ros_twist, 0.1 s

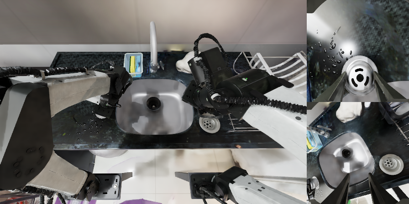R 283 -139 155, 46 -2 -89, -44 -87 -21, 42. L 300 233 37, 9 50 -86, 98 -20 -1, 61. Camera 56 10 559, 46 -1 -89, -1 -100 1

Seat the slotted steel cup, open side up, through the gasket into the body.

right_twist: {linear: {x: 0.007, y: 0.127, z: -0.004}, angular: {x: 0.99, y: -0.06, z: -0.11}}
right_gripper: {position: 0.043}
left_twist: {linear: {x: 0.006, y: -0.125, z: 0.076}, angular: {x: -1.15, y: 0.00, z: 0.01}}
left_gripper: {position: 0.056}
